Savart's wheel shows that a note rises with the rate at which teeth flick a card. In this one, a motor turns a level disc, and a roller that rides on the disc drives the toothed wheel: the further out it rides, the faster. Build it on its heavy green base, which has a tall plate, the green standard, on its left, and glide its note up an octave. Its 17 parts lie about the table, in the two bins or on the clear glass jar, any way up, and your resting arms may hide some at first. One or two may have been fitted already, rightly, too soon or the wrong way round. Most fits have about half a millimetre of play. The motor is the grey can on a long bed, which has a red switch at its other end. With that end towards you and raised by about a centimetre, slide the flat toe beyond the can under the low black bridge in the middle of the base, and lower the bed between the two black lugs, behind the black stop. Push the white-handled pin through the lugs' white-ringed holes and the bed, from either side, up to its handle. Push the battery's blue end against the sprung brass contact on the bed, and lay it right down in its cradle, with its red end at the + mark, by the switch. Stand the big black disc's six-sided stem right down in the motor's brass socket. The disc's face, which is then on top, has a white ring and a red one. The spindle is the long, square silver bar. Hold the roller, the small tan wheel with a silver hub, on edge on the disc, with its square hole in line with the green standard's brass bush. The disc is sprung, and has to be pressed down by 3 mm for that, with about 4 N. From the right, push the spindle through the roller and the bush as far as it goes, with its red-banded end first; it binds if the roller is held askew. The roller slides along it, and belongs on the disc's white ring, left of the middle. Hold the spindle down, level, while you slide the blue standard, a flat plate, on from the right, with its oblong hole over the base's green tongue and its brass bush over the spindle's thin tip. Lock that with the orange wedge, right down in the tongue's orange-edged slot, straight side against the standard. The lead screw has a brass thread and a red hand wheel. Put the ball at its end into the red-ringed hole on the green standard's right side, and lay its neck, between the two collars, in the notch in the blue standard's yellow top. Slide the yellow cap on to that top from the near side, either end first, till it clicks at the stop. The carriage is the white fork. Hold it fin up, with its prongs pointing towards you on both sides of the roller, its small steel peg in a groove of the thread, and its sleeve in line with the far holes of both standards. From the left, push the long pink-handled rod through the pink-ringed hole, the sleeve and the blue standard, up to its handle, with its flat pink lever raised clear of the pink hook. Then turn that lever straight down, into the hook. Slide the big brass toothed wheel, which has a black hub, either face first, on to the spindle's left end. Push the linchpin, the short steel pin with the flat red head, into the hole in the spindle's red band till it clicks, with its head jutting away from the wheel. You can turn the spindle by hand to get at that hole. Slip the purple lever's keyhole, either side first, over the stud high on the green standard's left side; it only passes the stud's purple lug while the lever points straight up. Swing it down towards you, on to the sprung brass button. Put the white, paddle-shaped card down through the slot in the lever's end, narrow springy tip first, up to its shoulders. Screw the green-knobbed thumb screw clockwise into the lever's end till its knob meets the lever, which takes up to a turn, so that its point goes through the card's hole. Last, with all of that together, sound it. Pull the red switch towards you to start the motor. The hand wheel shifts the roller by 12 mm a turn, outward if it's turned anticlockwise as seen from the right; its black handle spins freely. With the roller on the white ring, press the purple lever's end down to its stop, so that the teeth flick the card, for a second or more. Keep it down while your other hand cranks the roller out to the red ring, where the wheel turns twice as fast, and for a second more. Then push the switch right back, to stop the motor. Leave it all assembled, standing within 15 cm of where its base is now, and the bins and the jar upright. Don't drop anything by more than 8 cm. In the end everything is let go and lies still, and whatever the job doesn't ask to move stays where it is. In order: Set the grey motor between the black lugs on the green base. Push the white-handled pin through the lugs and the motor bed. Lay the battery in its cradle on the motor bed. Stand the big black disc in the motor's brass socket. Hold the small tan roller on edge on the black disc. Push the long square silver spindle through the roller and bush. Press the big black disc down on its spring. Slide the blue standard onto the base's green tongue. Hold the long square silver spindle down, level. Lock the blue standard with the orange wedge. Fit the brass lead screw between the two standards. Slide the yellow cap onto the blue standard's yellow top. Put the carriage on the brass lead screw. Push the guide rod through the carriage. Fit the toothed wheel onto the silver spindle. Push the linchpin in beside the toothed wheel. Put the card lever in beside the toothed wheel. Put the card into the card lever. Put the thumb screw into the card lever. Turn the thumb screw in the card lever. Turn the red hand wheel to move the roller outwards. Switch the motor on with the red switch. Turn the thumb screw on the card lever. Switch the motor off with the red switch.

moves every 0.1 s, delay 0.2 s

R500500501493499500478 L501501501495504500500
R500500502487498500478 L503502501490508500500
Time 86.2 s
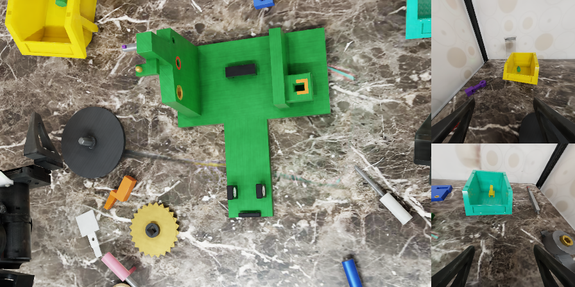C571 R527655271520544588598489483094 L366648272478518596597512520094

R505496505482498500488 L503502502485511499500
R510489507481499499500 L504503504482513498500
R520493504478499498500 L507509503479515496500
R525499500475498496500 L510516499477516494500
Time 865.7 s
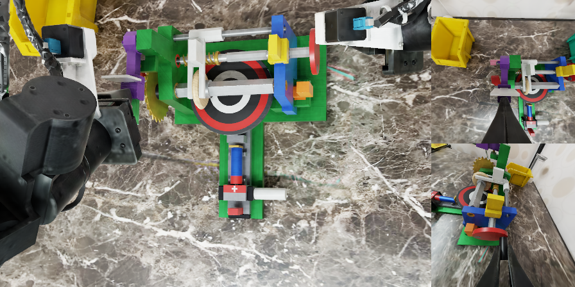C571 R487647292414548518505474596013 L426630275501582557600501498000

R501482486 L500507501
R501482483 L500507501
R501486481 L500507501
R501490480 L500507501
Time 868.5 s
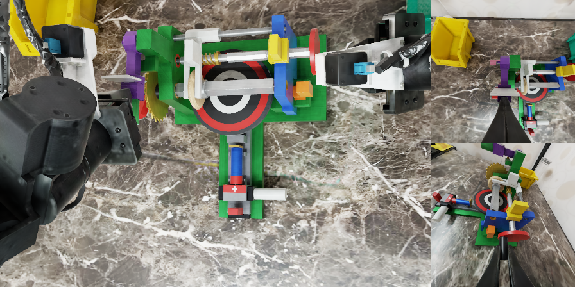C571 R487646282414547519506472596013 L426630275501582557600501498000

R501503498 L500507501
R501507497 L500507501
R500510498 L500507501
R500512500 L500507501
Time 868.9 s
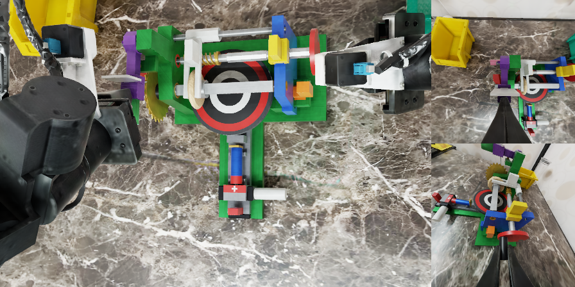C571 R487646281414547519506472596013 L426630275501582557600501498000

R500513503 L500507501
R500515504 L500507501
R500517507 L500507501
R500519509 L500507501
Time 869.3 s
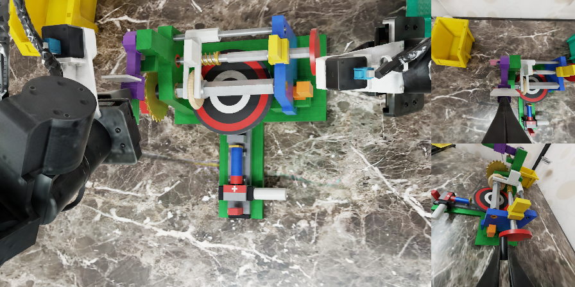C571 R487647281414547519506471596013 L426630275501582557600501498000

R500520513 L500507501
R500519516 L500507501
R500515519 L500507501
R500510520 L500507501
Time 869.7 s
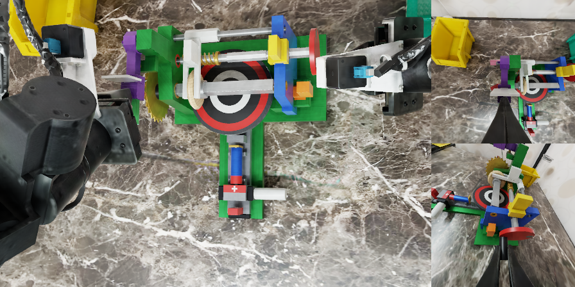C571 R487650282414548518506473596013 L426630275501582557600501498000

R500506521 L500507501
R500502521 L500507501
R500498521 L500507501
R500495520 L500507501
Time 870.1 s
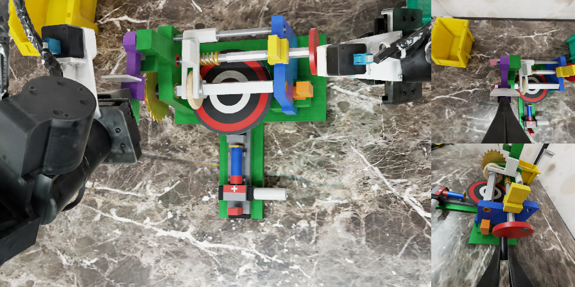C571 R487652285414548517505475597013 L426630275501582557600501498000

R500492519503500501490 L500507501
R500488518503500502490 L500507501
R500486516503500502490 L500507501
R500483514503500502490 L500507501
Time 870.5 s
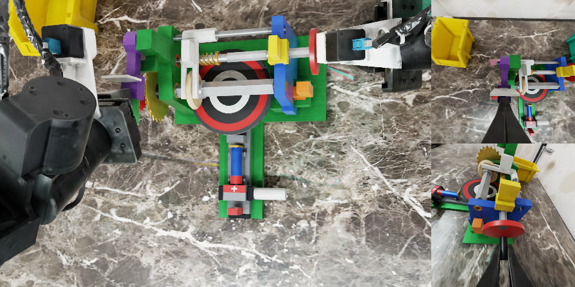C571 R487652289415549518505475597013 L426630275501582557600501498000

R500483509501500503490 L500507501
R500487503 L500507501
R500488499 L500507501
R500486498 L500507501
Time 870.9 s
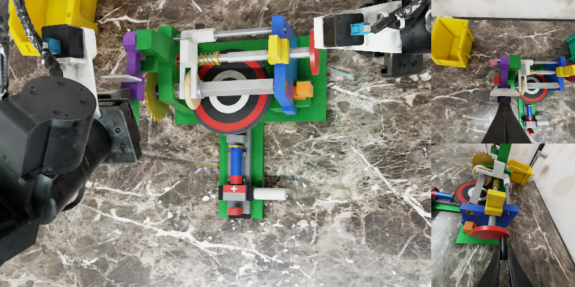C571 R487648292415549519506472596013 L426630275501582557600501498000

R500484495 L500507501
R500482492 L500507501
R500485493 L500507501
R500491494 L500507501
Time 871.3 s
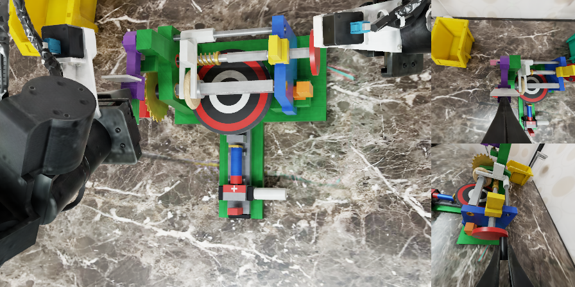C571 R487646291415549520506472596013 L426630275501582557600501498000

R500496497 L500507501
R500497498 L500507501
R500497498 L500507501
R500497498 L500507501
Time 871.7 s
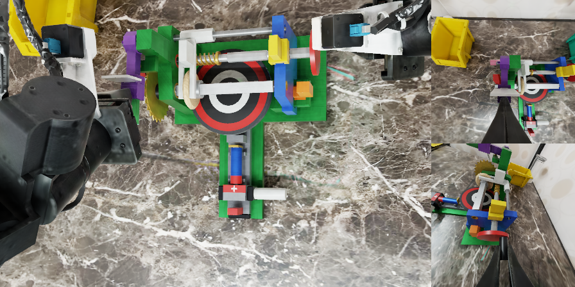C571 R487644290415549520506472596013 L426630275501582557600501498000

R500497498 L500507501
R500497499 L500507501
R499497499 L500507501
R499497499 L500507501
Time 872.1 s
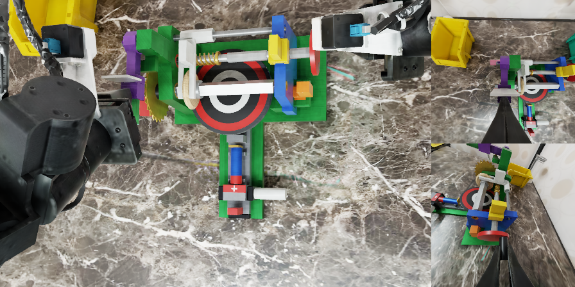C571 R487644290415549519506472596013 L426630275501582557600501498000

R498497499 L500507501
R499497499 L500507501
R499497499 L500507501
R499498500 L500507501
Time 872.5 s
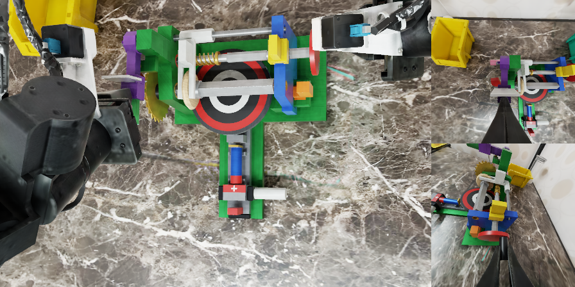C571 R487644290415549519506473596013 L426630275501582557600501498000

R499498500 L500507501
R498498500 L500507501
R499498500 L500507501
R499498500 L500507501
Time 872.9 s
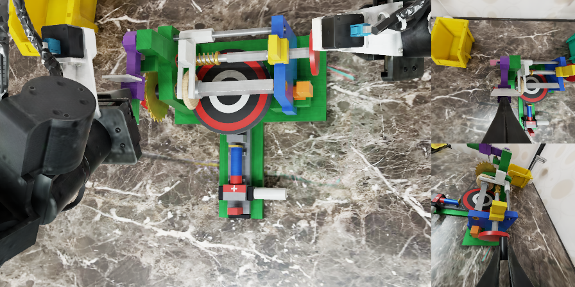C571 R487644290415548519506473596013 L426630275501582557600501498000

R499498500 L500507501
R499498500 L500507501
R499498500 L500507501
R499498500 L500507501
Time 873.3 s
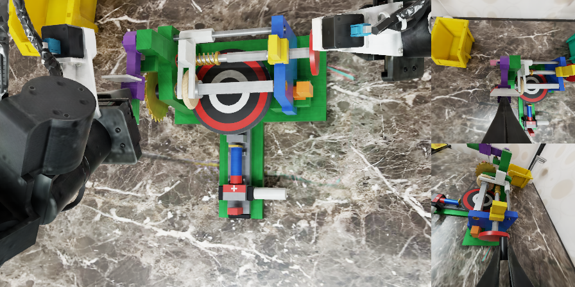C571 R487644290415548519506473596013 L426630275501582557600500498000

L500507501
L500507501
L500507501
L500507501
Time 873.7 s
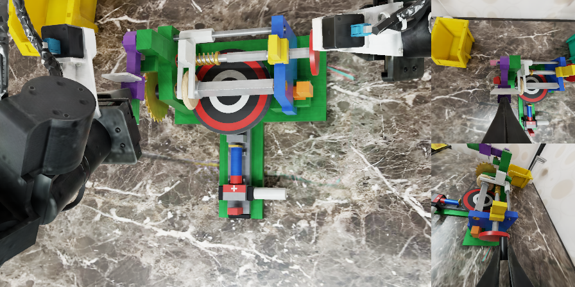C571 R487644290414548519506473596013 L426630275501582557600500498000

L500507501
L500507501
L500507501
L500507501
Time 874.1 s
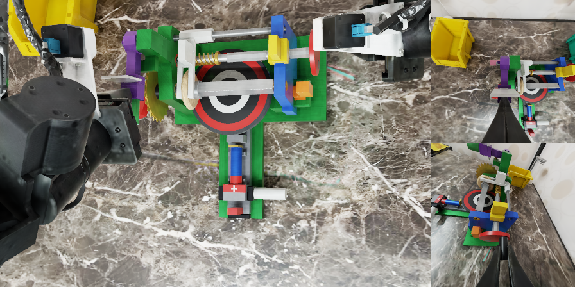C571 R487643289414548518506474596013 L426630275501582557600500498000

L500507501
L500507501
L500507501
L500507501
